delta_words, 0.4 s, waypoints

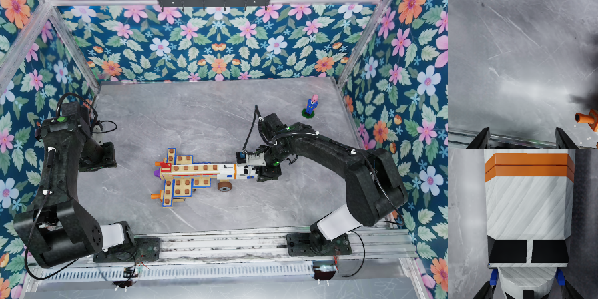R 127 792 385, -32 95 -1, -2 0 100, 59. L -366 705 362, -4 99 13, 98 1 20, 54. Camera 877, 1 86 51, 100 -1 0

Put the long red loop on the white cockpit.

R right 14 up 52 away 4 tipaway 2 tipleft 2 open 1 L right 0 tipaway 0 close 1
